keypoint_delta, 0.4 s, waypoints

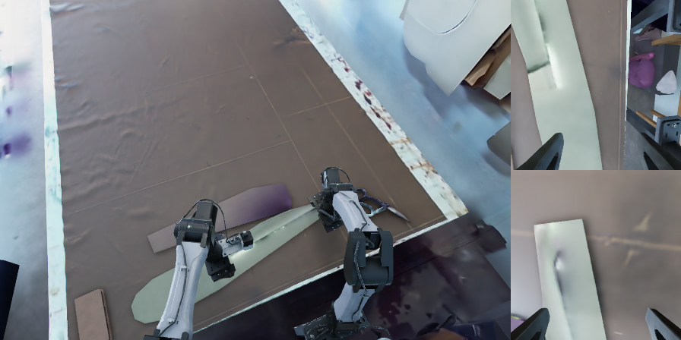R 250 1014 389, 0 100 9, 43 8 -90, 91. L -85 876 188, 32 94 -9, 36 -21 -91, 71. Camera 1063, 0 86 50, 100 0 0

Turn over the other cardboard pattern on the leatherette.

R489514531493505492503496487 L527498520497501505493501494
